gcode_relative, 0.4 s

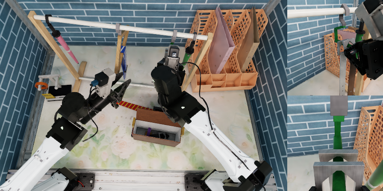R 425 -109 356, 94 -12 -31, -13 -99 0, 41. L 334 50 390, 72 -69 0, -69 -72 0, 36. Camera 53 -17 922, 38 0 -92, 1 -100 0

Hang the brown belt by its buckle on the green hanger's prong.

T1 G91 G1 X-1.4 Y-4.5 Z20.9 A0.2 B-13.7 C-1.3 S0.0
T2 G91 G1 X0.0 Y0.0 Z0.0 A0.0 B0.0 C0.0 S35.6
